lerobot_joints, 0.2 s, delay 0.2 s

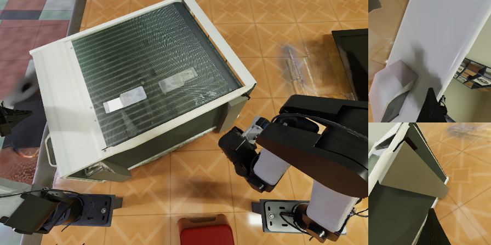R joints 49 122 17 56 39 74, 267 -166 268, 80 -4 -60, -40 -78 -48, 0. L joints 60 138 89 -60 50 6, 295 559 314, 55 -56 -62, 63 -21 75, 0. Camera 54 0 887, 36 2 -93, 3 -100 -1
{"right_j1.pos": 48.8, "right_j2.pos": 122.3, "right_j3.pos": 16.6, "right_j4.pos": 55.6, "right_j5.pos": 39.2, "right_j6.pos": 74.0, "right_grip.pos": 0, "left_j1.pos": 59.6, "left_j2.pos": 137.7, "left_j3.pos": 89.3, "left_j4.pos": -60.3, "left_j5.pos": 49.6, "left_j6.pos": 6.3, "left_grip.pos": 0}

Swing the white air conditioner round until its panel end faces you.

{"right_j1.pos": 49.9, "right_j2.pos": 127.7, "right_j3.pos": 26.9, "right_j4.pos": 56.5, "right_j5.pos": 40.9, "right_j6.pos": 75.1, "right_grip.pos": 0, "left_j1.pos": 59.1, "left_j2.pos": 157.9, "left_j3.pos": 98.5, "left_j4.pos": -60.2, "left_j5.pos": 52.6, "left_j6.pos": 4.9, "left_grip.pos": 0}
